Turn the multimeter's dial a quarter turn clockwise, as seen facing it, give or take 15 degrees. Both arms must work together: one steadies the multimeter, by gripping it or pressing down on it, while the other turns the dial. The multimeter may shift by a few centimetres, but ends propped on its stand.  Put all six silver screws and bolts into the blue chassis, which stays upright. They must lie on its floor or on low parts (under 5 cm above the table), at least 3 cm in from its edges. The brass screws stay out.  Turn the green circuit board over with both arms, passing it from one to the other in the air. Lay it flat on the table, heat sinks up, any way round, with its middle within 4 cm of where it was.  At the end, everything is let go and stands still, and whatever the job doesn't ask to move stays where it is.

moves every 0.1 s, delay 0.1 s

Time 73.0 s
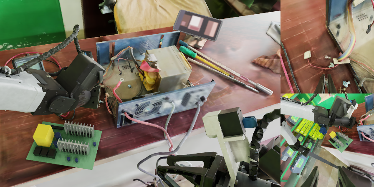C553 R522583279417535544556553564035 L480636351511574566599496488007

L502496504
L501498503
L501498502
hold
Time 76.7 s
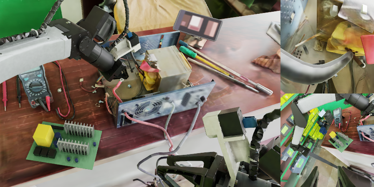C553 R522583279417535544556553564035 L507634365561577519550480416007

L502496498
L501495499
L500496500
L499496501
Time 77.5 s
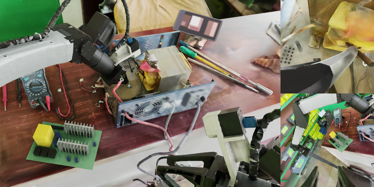C553 R522583279417535544556553564035 L508636363561578516549478416007

L500492502
L500491502
L500492502
L500493502
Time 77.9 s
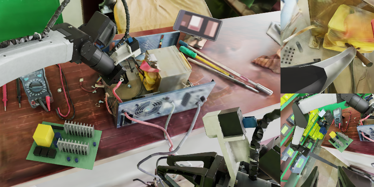C553 R522583279417535544556553564035 L508635363561577516549479416007

L500497501
hold
hold
hold
L499501501500500501512
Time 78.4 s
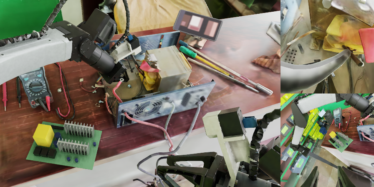C553 R522583279417535544556553564035 L508634363562577517549479415007

L499501501500500501512
L500501501500500501508
hold
L499503500
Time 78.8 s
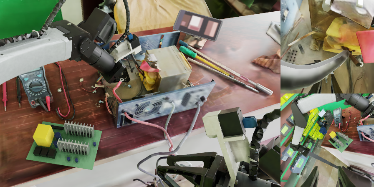C553 R522583279417535544556553564035 L508633364562576517549480415017

L499507499
L492496499
L486483500
L479470497500499501500
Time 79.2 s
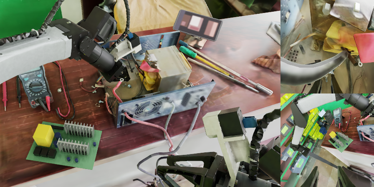C553 R522583279417535544556553564035 L508633363561577517549480415017

L475455495502498500500
L470457494506496499505
L468469495508495499505
L467489494510494500500
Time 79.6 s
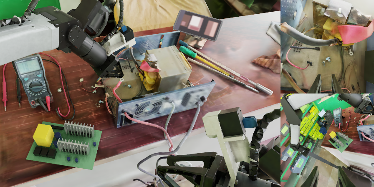C553 R522583279417535544556553564035 L501623360560578518551480416021

L469502497511493500500
L466507497513492500500
L464502499516491500500
L464497501518491499500
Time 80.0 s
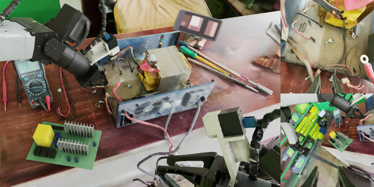C553 R522583279417535544556553564035 L490627353555580524556486418022

L467495504519491498500
L480504506516494497500
L491516505513496497500
L499519506510498497500
